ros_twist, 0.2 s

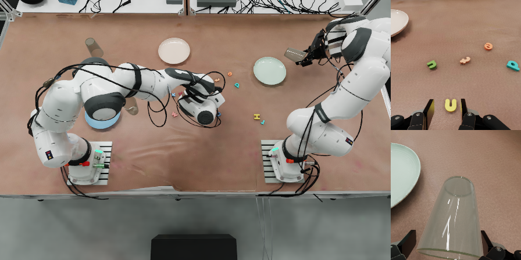R 593 -692 33, 30 53 -79, 86 -51 -2, 89. L 324 -120 74, 70 -12 -70, -17 -99 0, 41. Camera -276 -23 1193, 33 -2 -94, -2 -100 1

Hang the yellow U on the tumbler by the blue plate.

right_twist: {linear: {x: -0.003, y: -0.002, z: -0.004}, angular: {x: 0.04, y: -0.04, z: -0.02}}
right_gripper: {position: 0.089}
left_twist: {linear: {x: -0.002, y: -0.001, z: 0.000}, angular: {x: 0.00, y: 0.00, z: 0.00}}
left_gripper: {position: 0.041}
